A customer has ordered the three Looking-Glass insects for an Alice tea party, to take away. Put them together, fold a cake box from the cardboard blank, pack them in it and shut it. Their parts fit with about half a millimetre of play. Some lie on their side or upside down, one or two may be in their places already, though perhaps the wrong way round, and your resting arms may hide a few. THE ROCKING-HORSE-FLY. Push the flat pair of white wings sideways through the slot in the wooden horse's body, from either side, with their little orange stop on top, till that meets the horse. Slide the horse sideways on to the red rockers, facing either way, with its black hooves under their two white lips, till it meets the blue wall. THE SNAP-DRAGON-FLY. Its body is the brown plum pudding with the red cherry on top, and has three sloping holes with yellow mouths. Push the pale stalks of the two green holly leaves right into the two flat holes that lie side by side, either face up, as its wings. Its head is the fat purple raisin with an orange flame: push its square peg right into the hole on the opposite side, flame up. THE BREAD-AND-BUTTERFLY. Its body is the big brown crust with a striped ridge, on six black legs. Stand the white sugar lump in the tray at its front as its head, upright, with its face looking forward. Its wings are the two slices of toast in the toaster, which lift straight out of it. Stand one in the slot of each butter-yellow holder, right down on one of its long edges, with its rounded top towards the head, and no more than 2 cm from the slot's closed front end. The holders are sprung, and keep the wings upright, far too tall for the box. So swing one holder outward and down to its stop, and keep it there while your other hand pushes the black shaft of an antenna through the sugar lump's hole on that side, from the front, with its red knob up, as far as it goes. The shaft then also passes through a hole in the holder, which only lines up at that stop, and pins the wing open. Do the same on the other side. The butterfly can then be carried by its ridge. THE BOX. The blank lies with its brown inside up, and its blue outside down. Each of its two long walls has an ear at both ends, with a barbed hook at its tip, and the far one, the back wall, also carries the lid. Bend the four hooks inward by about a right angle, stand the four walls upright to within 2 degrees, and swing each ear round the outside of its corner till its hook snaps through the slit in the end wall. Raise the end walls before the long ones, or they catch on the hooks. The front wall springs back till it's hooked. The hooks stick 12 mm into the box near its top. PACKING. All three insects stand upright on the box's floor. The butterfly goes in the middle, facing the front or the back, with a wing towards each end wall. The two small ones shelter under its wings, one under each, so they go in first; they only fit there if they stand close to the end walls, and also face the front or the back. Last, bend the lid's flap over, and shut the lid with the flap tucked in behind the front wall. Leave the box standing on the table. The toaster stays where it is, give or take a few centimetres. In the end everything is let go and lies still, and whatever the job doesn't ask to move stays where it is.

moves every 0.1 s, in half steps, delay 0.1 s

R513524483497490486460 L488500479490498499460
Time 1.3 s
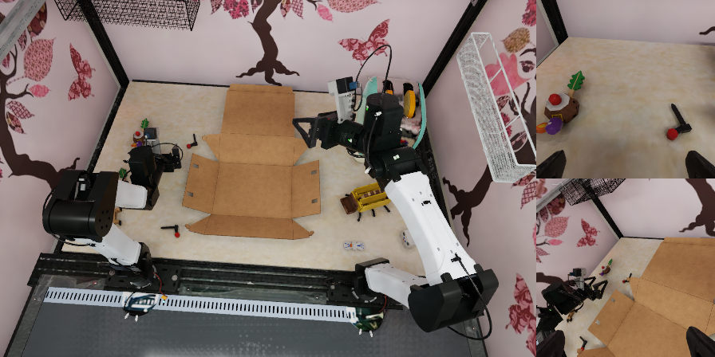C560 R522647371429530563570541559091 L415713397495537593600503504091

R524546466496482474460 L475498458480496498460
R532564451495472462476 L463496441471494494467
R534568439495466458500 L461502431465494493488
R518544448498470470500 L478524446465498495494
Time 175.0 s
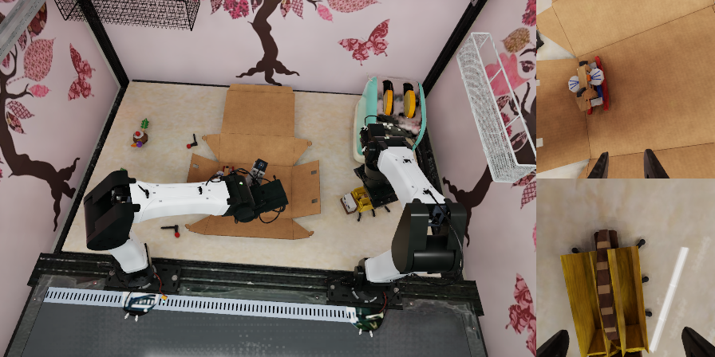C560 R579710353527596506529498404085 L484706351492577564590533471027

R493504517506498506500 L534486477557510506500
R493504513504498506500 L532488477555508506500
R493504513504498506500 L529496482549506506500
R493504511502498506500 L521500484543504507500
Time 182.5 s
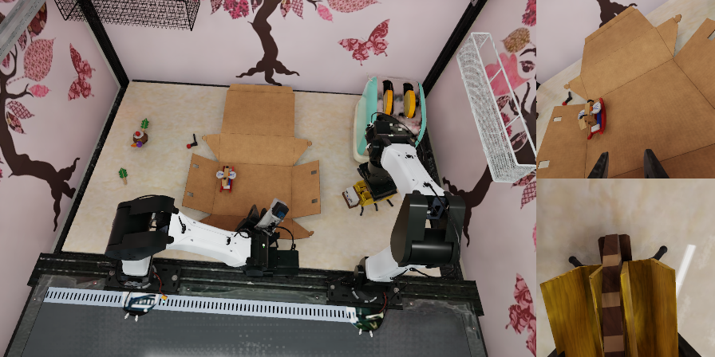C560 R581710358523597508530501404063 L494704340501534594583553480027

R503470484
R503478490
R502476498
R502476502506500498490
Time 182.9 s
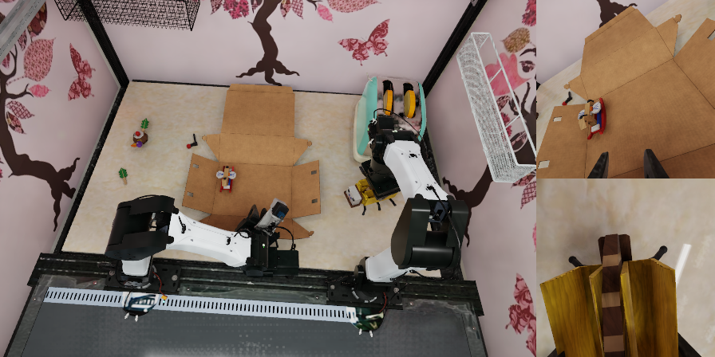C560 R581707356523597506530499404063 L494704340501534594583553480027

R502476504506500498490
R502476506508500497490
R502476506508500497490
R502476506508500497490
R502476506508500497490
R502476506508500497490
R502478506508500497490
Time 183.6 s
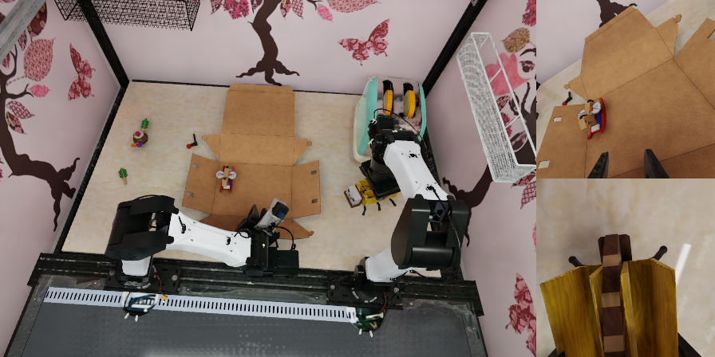C560 R581707356523597506530499404063 L494704340501534594583553480027

R502480506506500498490
R502486506
R502492504
R502494504
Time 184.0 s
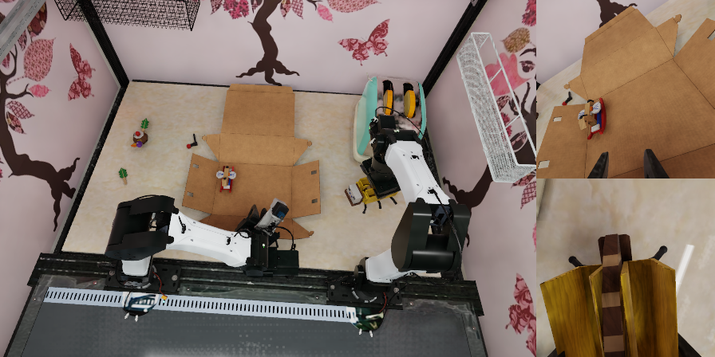C560 R581705356523597508530501404063 L494704340501534594583553480027

R502494504
R502494504
R502496504
R502496504
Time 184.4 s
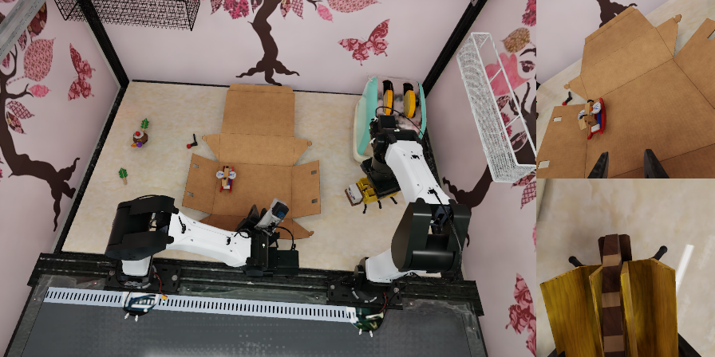C560 R581704356523597508530501404063 L494704340501534594583553480027

R502496504
R502496504
R502496504
R502496504
R504498502
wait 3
R486490503500484500490
R468478504500466500490
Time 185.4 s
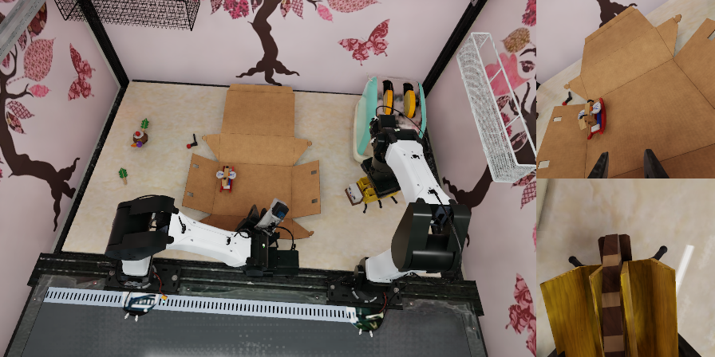C560 R581704357524597508530501405063 L494704340501534594583553480027

R454470507502452500490
R445466510502444500490
R444474508502442500490
R444482508500442502490
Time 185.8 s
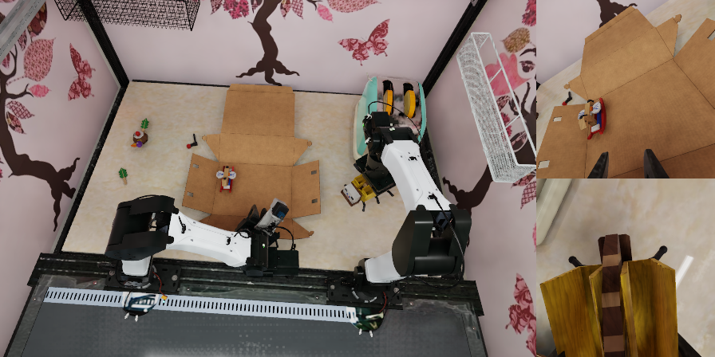C560 R576700358523596514549501413063 L494704340501534594583553480027

R442488506498440502490
R440488509498440504490
R439488511500438504490
R437488513502438506490
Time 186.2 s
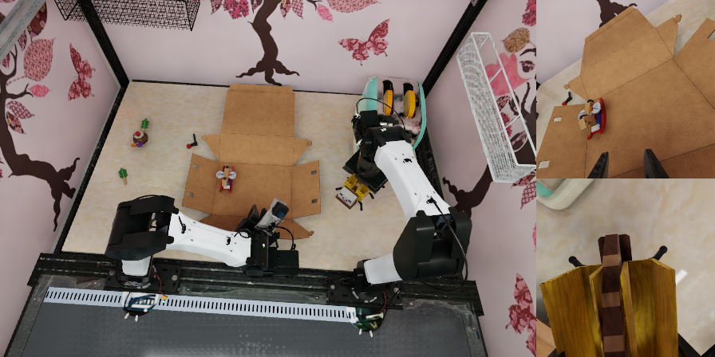C560 R569698359519596518571499430063 L494704340501534594583553480027

R437488513502438506490
R435488517504438506490
R433488519504438506490
R431490519505438508490
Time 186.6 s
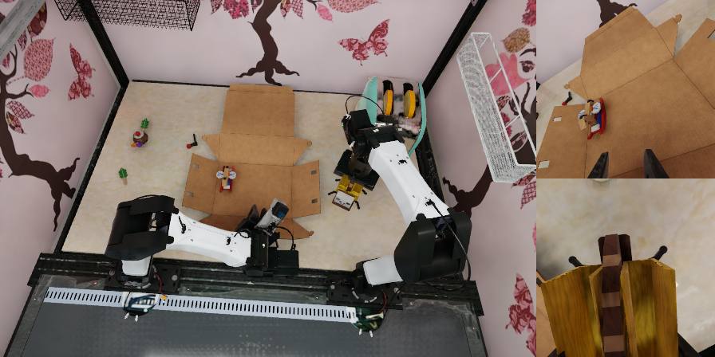C560 R561697359514597521588498453063 L494704340501534594583553480027

R431492521505438508490
R431494521505438508490
R429496521505438508490
R428500524505436508490
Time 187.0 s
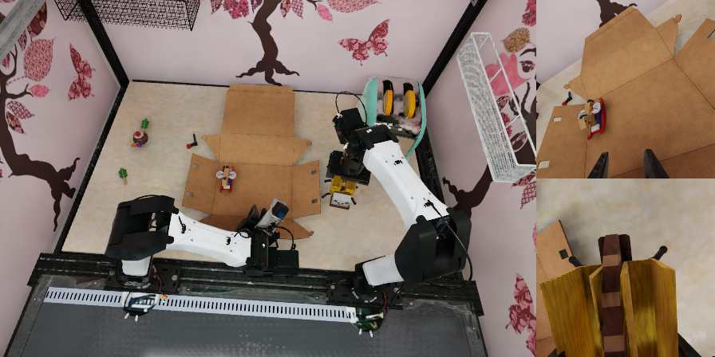C560 R554695360507597525598498480063 L494704340501534594583553480027

R428502524503436508490
R426504524503436508490
R425504522503436508490
R423504522503436508490
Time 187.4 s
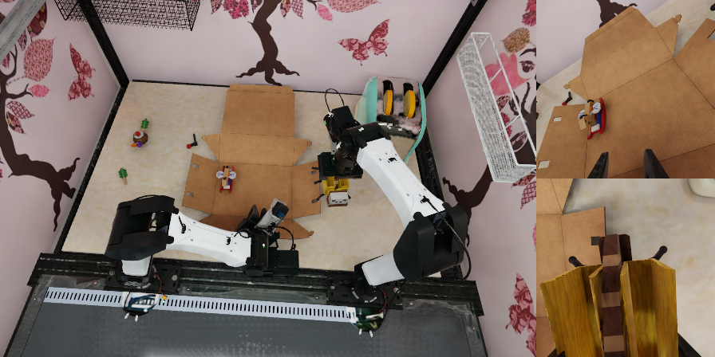C560 R546695362499597525600498509063 L494704340501534594583553480027

R423504522503436508490
R423504522503436510490
R423506520503436510490
R423506518503434510490
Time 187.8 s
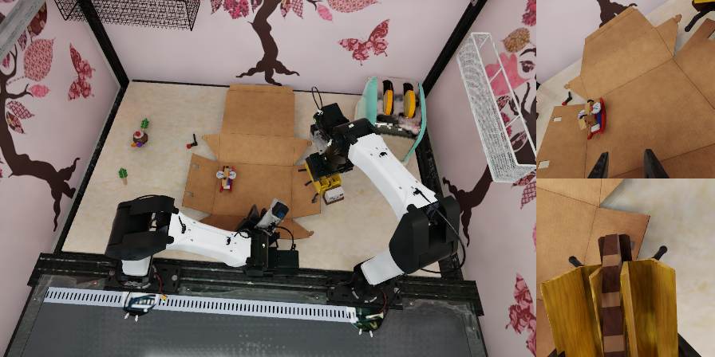C560 R538696363493597523593498537063 L494704340501534594583553480027

R421508516503434510490
R419508516503434510490
R419508514503434510490
R419508514501434512490
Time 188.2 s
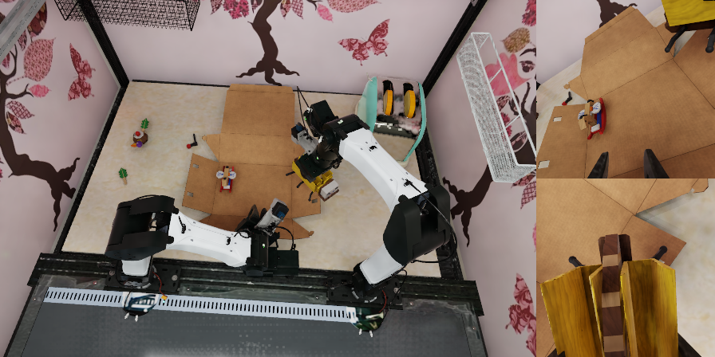C560 R531697365487597520578498562063 L494704340501534594583553480027

R421510512501434512490
R421510512501434512490
R422514506499434510490
R420514504499434510490
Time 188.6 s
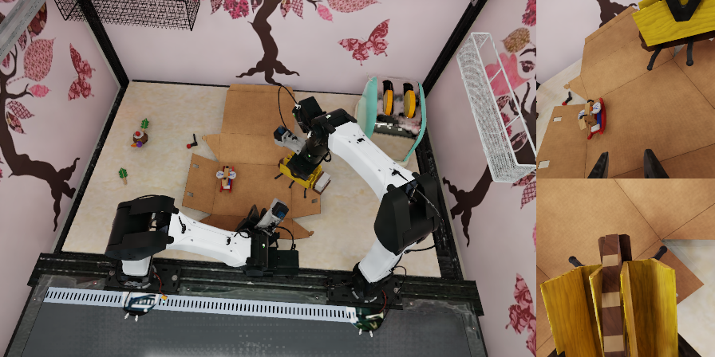C560 R523698368482597516557497582063 L494704340501534594583553480027

R422516502497434510490
R424518498495434510490
R425522496493434511490
R427526493493434509490
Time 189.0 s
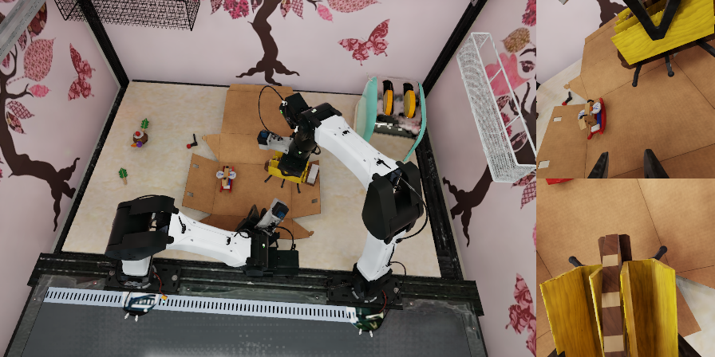C560 R514699370478597511531496595063 L494704340501534594583553480027

R427530489493434509490
R427536487493434509490
R443528484491452511490
R449530486491458511490
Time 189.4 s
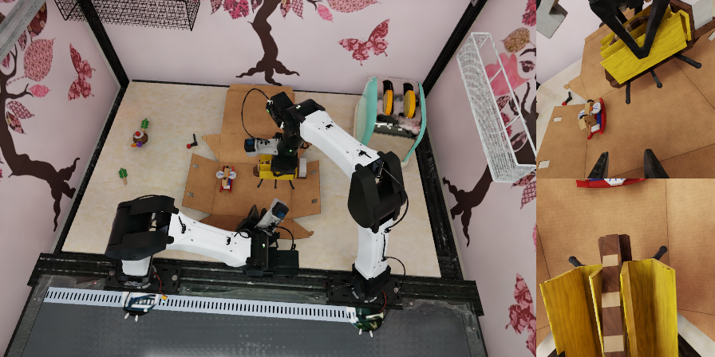C560 R506703372477597504503497600063 L494704340501534594583553480027

R455530485491464511490
R453532488491466511490
R459536483491474511490
R465534483491482511490
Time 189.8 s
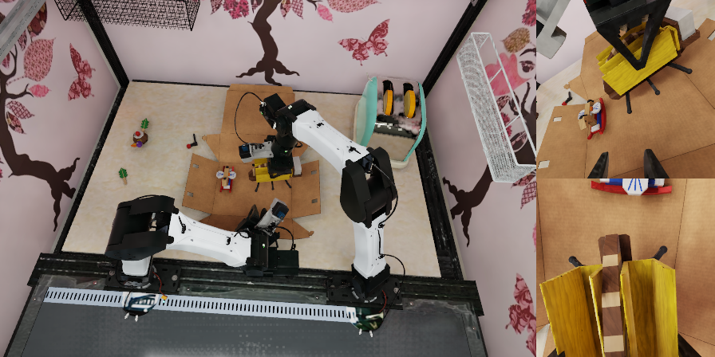C560 R503707372477597500488497599063 L494704340501534594583553480027

R469530484491488511490
R473534484489490511490
R476540480487492509490
R476544478487492509490
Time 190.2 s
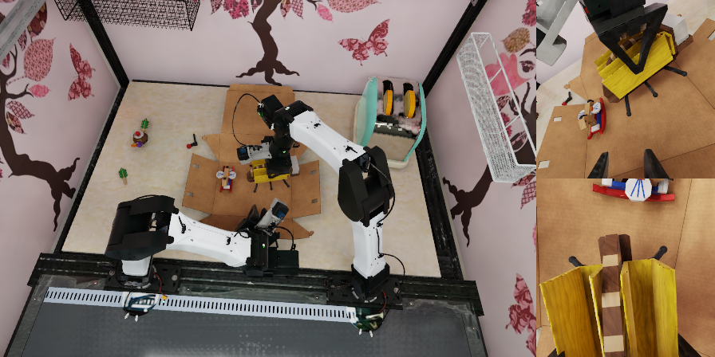C560 R501708373477597501484495599063 L494704340501534594583553480027

R478542478487494509490
R478534480487494509490
R476528480487494509490
R476526480487494509490
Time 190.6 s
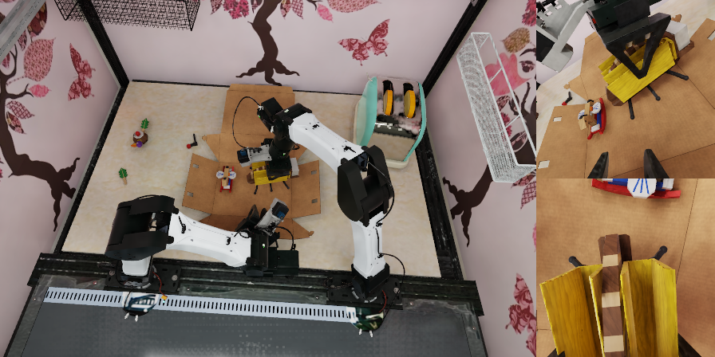C560 R502710373477597500483496598063 L494704340501534594583553480027

R478524480487494509490
R478522480487494509490
R476522480487496511490
R476522480487496511490
R476522480487496511490
R478522478487496509490
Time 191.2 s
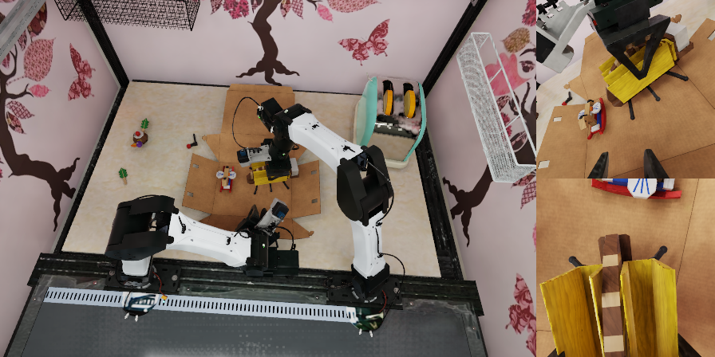C560 R501711373477597500483496598063 L494704340501534594583553480027

R478522478487496509490
R482520479488496507490
R485518481488496507490
R485516481490496507490
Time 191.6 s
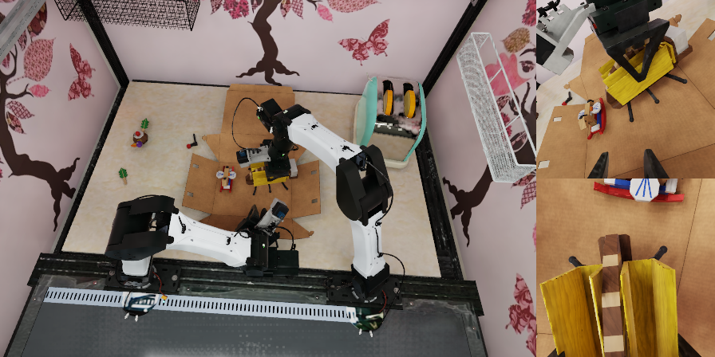C560 R501711372476597499483497598063 L494704340501534594583553480027

R485516481490496507490
R485516481490496507490
R485516481490496507490
R485514481490496507490
R487512485490496507490
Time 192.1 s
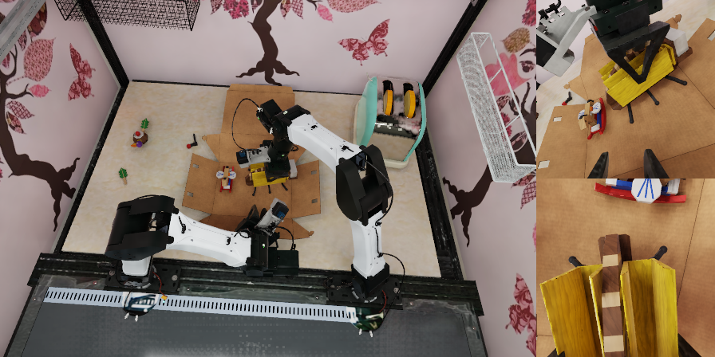C560 R500712372475597498482497598063 L494704340501534594583553480027

R489510487492498505490
R489510489492498505490
R491510489492498505490
R491510489492498505490
R491510491492498505490
R491510491494498504490
R491510491494498504490
R491508491494498504490
R493508490494498502490
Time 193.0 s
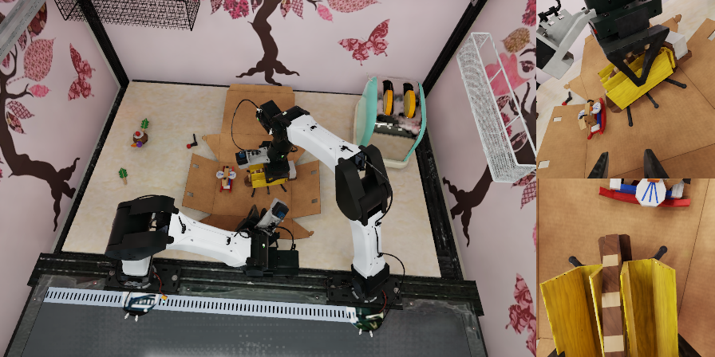C560 R500712371474597497482498598063 L494704340501534594583553480027

R493510488492498503490
R493508488492498503490
R493508488494498502490
R493508488494498504490
R493508488494498504490
R493508488494498504490
R491504491494498504490
R491504491494498504490
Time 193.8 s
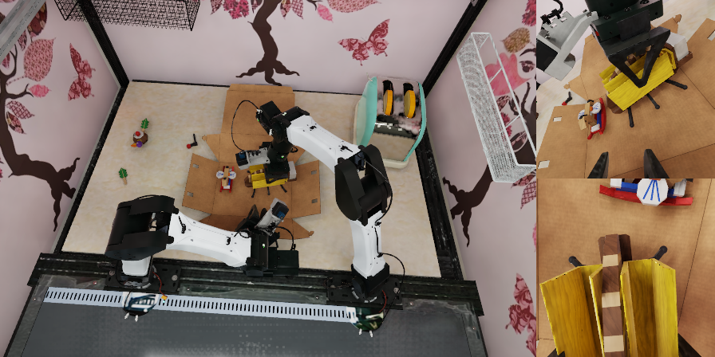C560 R500713371474597497482498598063 L494704340501534594583553480027

R493504490494498502490
R493504492
R493504492
R493504492
R493504492
R493502492
R493510492
R493518492
R493526492
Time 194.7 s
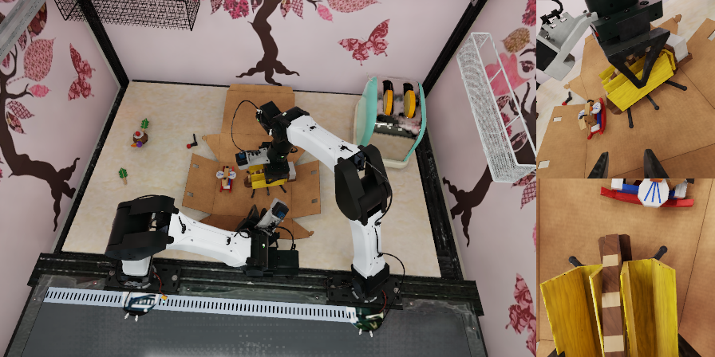C560 R499713371474596496482499598063 L494704340501534594583553480027

R493532492
R493530492
R491526493
R492524495
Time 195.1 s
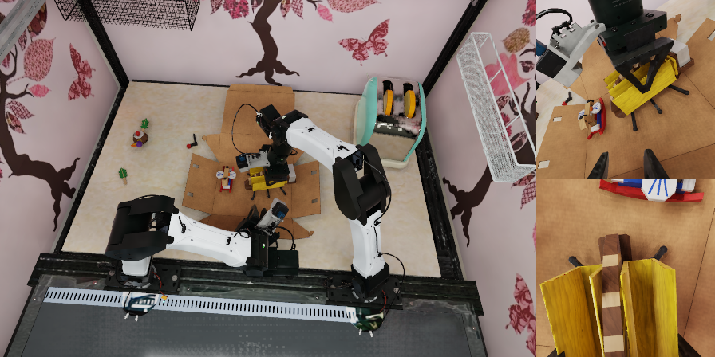C560 R500716371474597496482500598063 L494704340501534594583553480027

R492524495
R494522494
R494516494
R493512492
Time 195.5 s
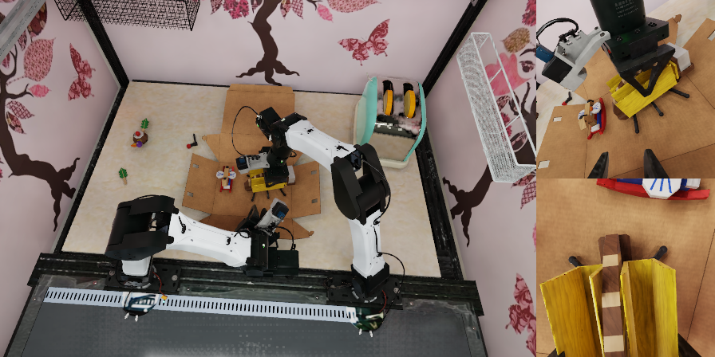C560 R500719371474597496482499598063 L494704340501534594583553480027

R493508492
R495510492
R495510492
R495510492
R495508490
R495508490
R495508490
R495508490
R495508492
R495508492
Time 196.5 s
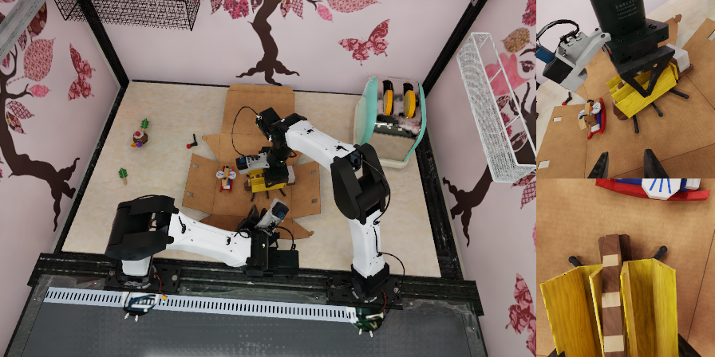C560 R499719371474596496482499598063 L494704340501534594583553480027

R498508494
R498506494
R498506494
R498506494
R498506494
R498506494
R498506496
R498506496
R498504496
R498506496
R498506496
R498506496496500500520
R498506496496500500520
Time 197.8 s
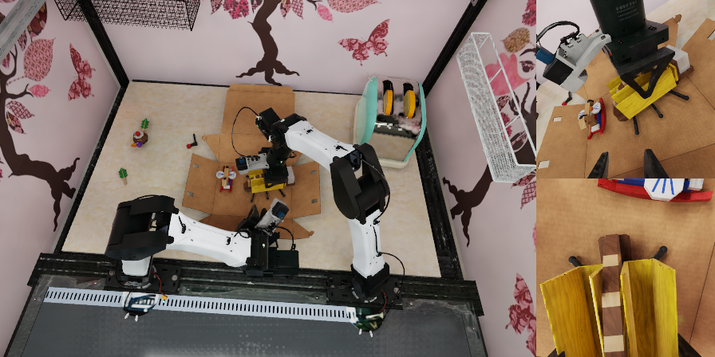C560 R499719371473596495481500598065 L494704340501534594583553480027

R500504496498500500515
R502506498
R506506500
R506506500
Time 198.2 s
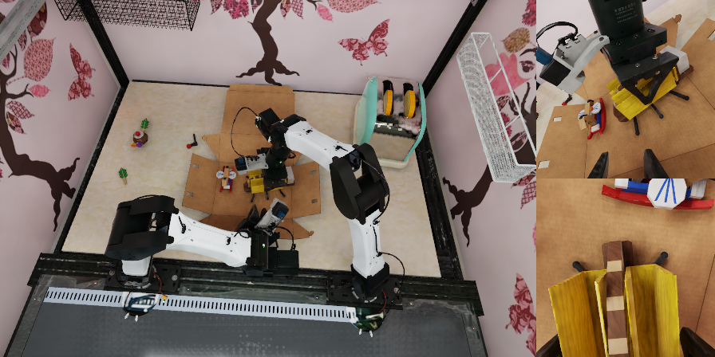C560 R498719370471596494481500598082 L494704340501534594583553480027

R508504499
R508504499
R508504499
R508504501
R508504501
R506504502
R508504501
R508502501
R506502502
R508502501
R508504501
R508502501
R508504501
R512484501
R518464503
R524446504
R527430508
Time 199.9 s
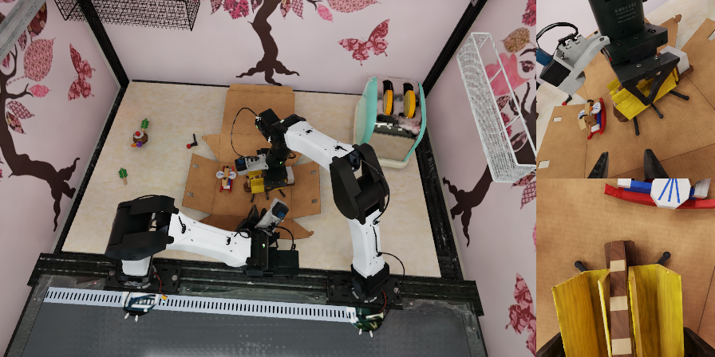C560 R498719370472596493480501598082 L494704340501534594583553480027

R523440506
R523454506
R522464504
R519468507
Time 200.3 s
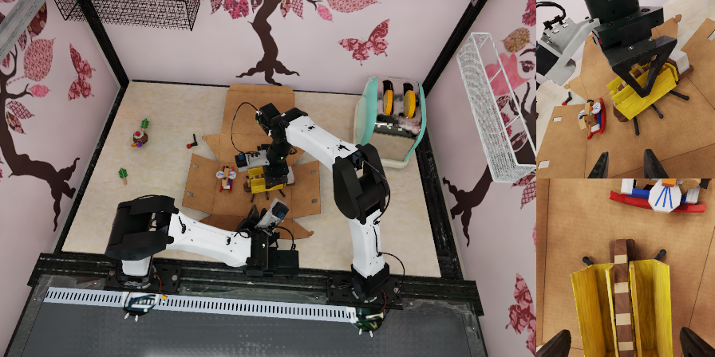C560 R499714369473596492479502598082 L495704340501534594583553480027

R517468509
R515468511506504500500
R515468511506504500500
R515468513506504500500
R515468513506504500500
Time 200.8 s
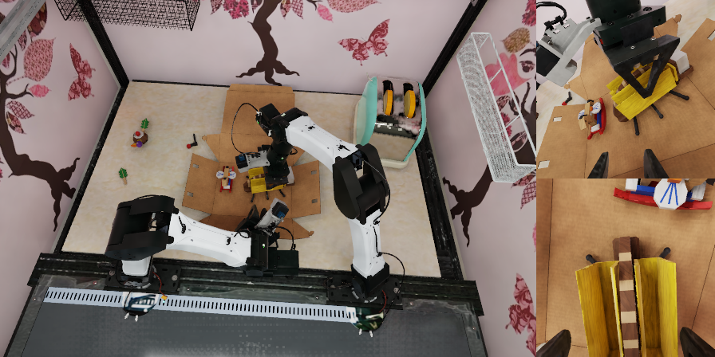C560 R499714369473596491479503598082 L495704340501534594583553480027

R513468513506504502500
R513468513506504502500
R513470513506504500500
R515470513506504500500
R519454513506504500500
R525438514506504500500
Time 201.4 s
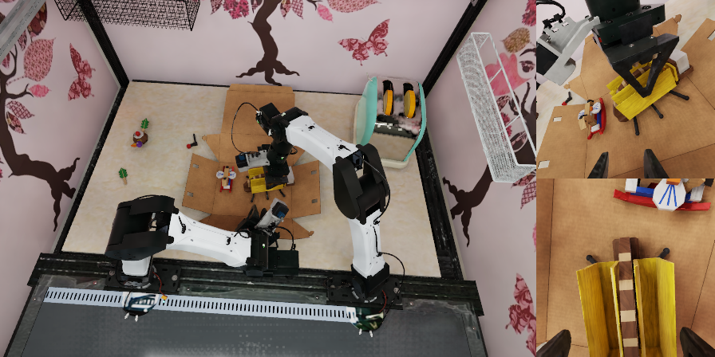C560 R499714369473596491479503598082 L495704340501534594583553480027

R533424516508506501492
R541418517508508501492
R566424519510520505484
R582430524515532509484
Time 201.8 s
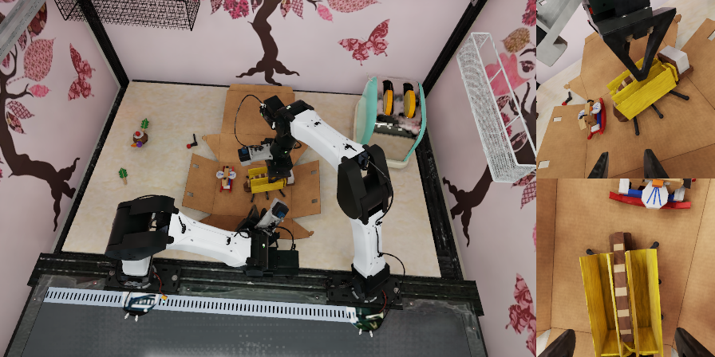C560 R502707371472596493481501598072 L495704340501534594583553480027

R576446520513532509484
R578456524515536511484
R575462532517540513484
R562470525513534509487
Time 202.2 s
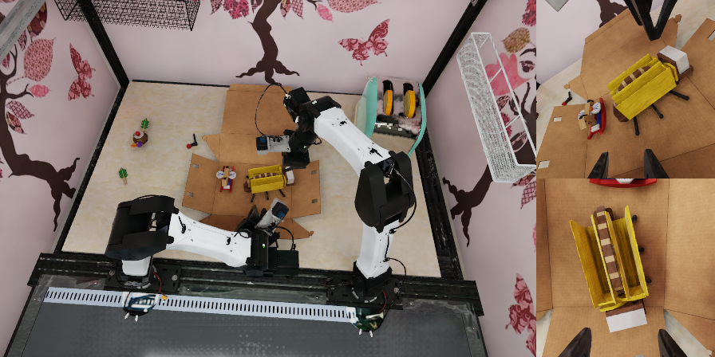C560 R513701373467594502496496600047 L495704340501534594583553480027

R569462533517538511494
R571458537519542515500
R562466527515536513500
R571460533519540513500
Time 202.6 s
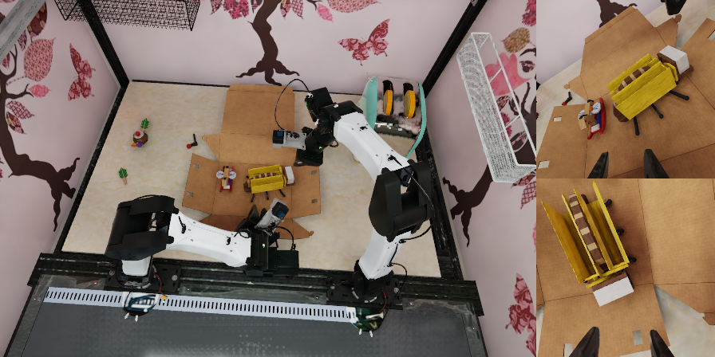C560 R523699376463592513514492599039 L495704340501534594583553480027

R573458537519542515500
R560466528517534511500
R569460535519538513500
R573458537519540513500
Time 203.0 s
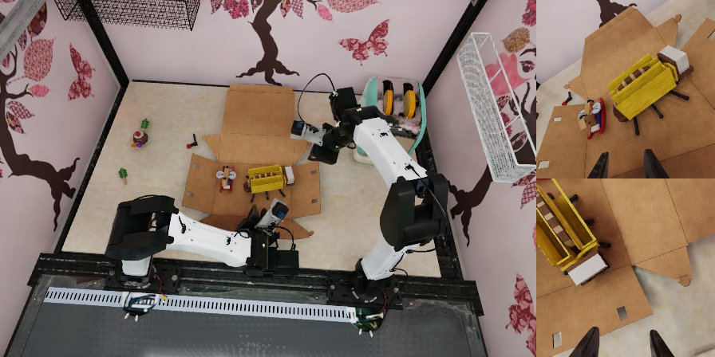C560 R533696380461589525531487594039 L495704340501534594583553480027

R562464529517536511500
R573460533519540513500
R577458532519542515500
R564462527517536511500
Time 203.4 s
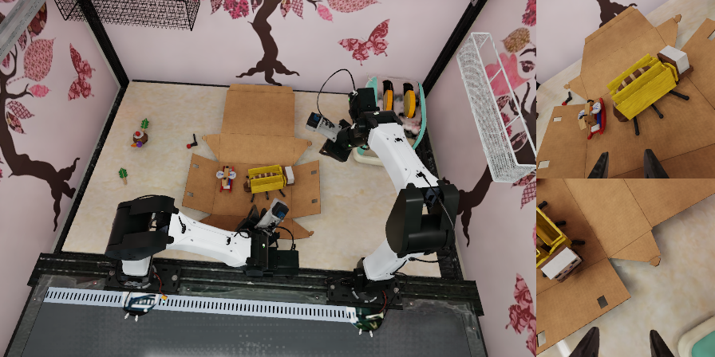C560 R542693383461585536547484587039 L495704340501534594583553480027

R573458533519540513500
R575456532521542512500
R564462527519536511500
R577456530521540510500
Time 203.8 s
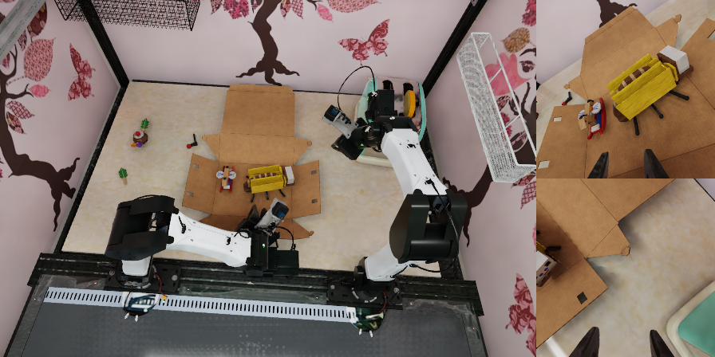C560 R552690386464580547563483576039 L495704340501534594583553480027

R581454534521542512500
R568458527519536511500
R577454530521540512500
R579452530521542512500
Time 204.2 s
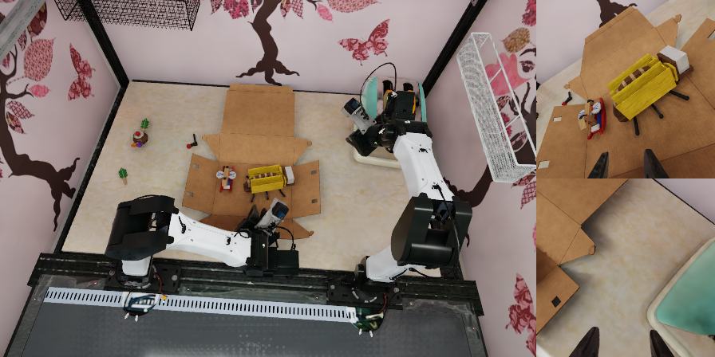C560 R563687390469576557576483563039 L495704340501534594583553480027

R568456527521536510500
R578452528521540510500
R582450530523542512500
R574452526521538510500
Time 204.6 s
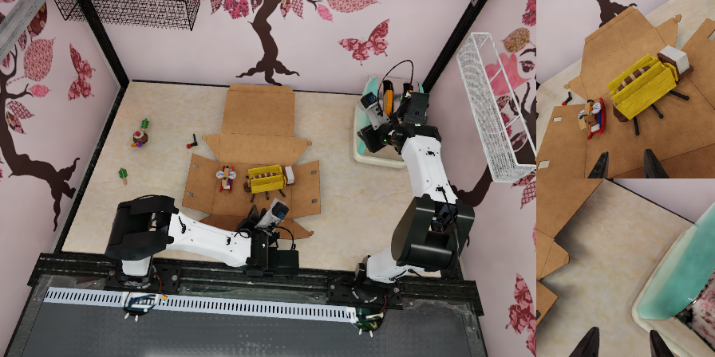C560 R571685393474571566586485549039 L495704340501534594583553480027

R582450528523542510500
R584448530523544510500
R576454524521538508500
R586452526521544508500
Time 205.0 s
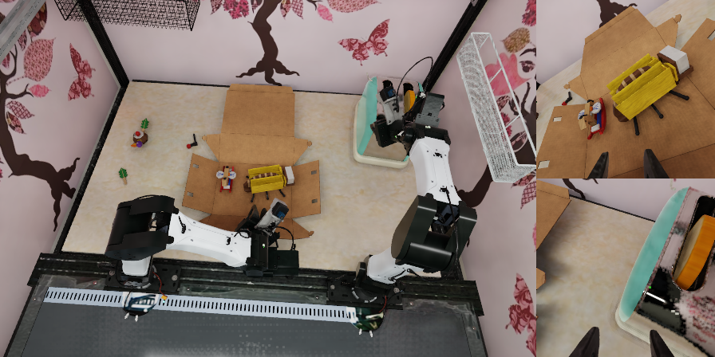C560 R581681396481565574594489533039 L495704340501534594583553480027

R594452529521548508500
R584458526519542507500
R594456529521546506500
R603452534521550508500
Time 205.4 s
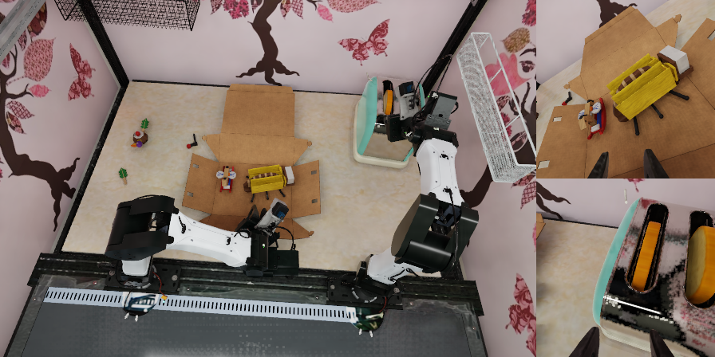C560 R590678399490560580598493517039 L495704340501534594583553480027

R592454529521544506500
R593454535520544504500
R587452538522540504500
R583452540520538502500
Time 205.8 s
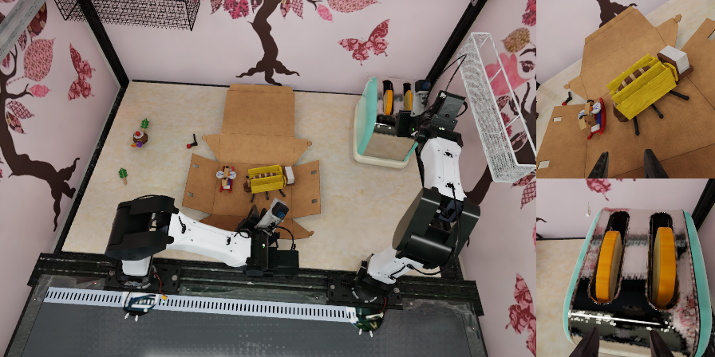C560 R599678402499557582600499501039 L495704340501534594583553480027

R573464539518532499500
R559468536516526497500
R549474532516520495500
R542468525514518493500
